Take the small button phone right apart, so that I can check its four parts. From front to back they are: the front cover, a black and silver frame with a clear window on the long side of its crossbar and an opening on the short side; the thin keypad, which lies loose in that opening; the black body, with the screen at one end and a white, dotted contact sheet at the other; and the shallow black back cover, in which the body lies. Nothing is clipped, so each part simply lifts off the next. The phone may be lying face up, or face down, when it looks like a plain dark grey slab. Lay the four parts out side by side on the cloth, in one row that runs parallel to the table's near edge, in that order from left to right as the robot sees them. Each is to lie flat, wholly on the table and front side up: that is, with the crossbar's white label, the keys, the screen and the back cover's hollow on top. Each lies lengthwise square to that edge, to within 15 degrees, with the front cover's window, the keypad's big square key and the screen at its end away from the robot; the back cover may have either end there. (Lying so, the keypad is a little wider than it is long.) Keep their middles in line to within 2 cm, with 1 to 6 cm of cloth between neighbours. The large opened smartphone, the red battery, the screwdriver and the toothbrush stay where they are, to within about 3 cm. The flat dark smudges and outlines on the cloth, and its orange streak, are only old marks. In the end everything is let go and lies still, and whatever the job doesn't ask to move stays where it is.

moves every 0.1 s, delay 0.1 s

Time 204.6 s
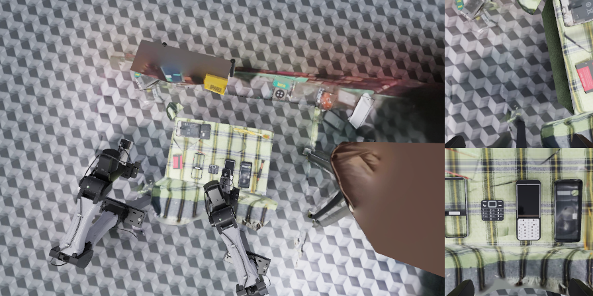C587 R504794222506594535599500485079 L409787252514591539593501464088

hold
hold
hold
hold
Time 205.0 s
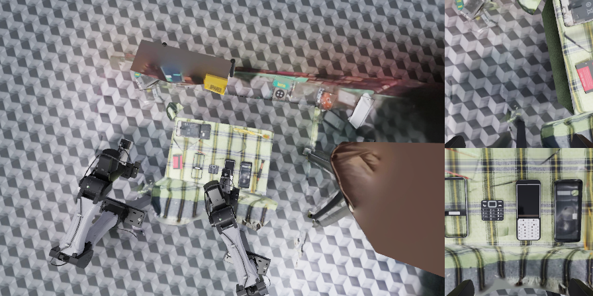C587 R504794222506594535599500485079 L409787252514591539593501464088

hold
hold
hold
hold
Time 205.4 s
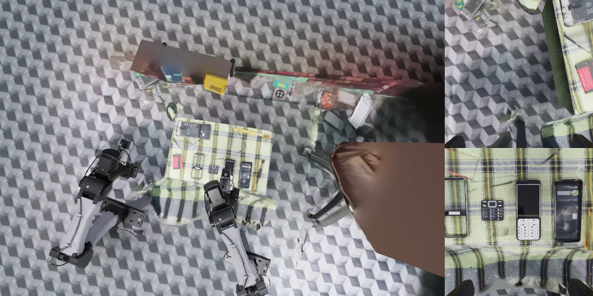C587 R504794222506594535599500485079 L409787252514591539593501464088

done
